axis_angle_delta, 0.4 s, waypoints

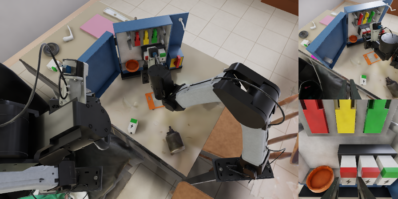R 426 11 105, 96 18 -23, 19 -98 0, 30. L 160 175 302, 81 -15 -57, -17 -99 2, 7. Camera -60 53 693, 46 -5 -88, -6 -100 2

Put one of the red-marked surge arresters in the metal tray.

right position: 1.5 0.2 -0.2; rotation: -0.79 0.60 -0.11 0.5
left position: 0.0 0.0 0.0; rotation: -0.79 0.59 0.15 0.1; gripper: 0.7
